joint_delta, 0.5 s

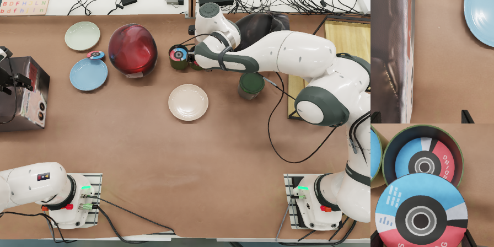R joints 36 45 5 -77 -9 126 38, 587 -43 113, 9 1 -100, 11 -99 0, 88. L joints 14 -15 14 -146 1 131 17, 388 718 220, 3 -3 -100, 15 -99 4, 88. Camera -37 23 1038, 32 1 -95, 0 -100 -2

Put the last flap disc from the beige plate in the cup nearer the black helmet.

R500500500500500500500483 L543541562557533480590501
